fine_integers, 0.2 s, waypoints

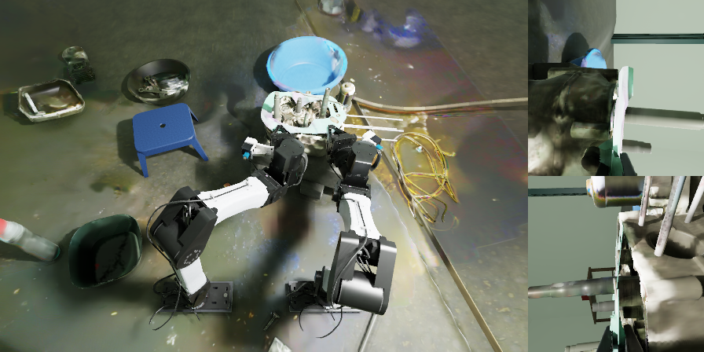R 418 -216 284, 98 20 -7, -7 1 -100, 9. L 426 -64 277, 99 5 -12, 12 -1 99, 9. Camera -136 -31 915, 53 2 -85, 0 -100 -2
41776,-21587,28376,-13371,11164,-10130,947,42600,-6388,27743,12833,13311,11989,891

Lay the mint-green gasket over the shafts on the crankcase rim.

41582,-21613,28569,-13371,11164,-10130,2376,42385,-6391,27693,12835,13312,11990,2390
